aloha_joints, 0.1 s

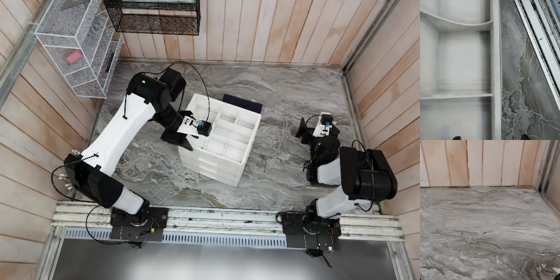R joints -4 92 11 73 4 -2, 363 -340 106, 98 -13 -15, -13 -99 4, 94. L joints -26 85 91 -92 31 82, 188 115 245, -16 -49 -86, -94 34 -2, 42. Camera -166 42 934, 47 2 -88, 4 -100 0
[-0.460, 1.479, 1.597, -1.598, 0.541, 1.436, 0.45, -0.063, 1.605, 0.187, 1.278, 0.068, -0.043, 1.00]

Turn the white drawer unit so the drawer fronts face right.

[-0.457, 1.479, 1.578, -1.616, 0.575, 1.449, 0.44, -0.063, 1.605, 0.187, 1.278, 0.068, -0.043, 1.00]
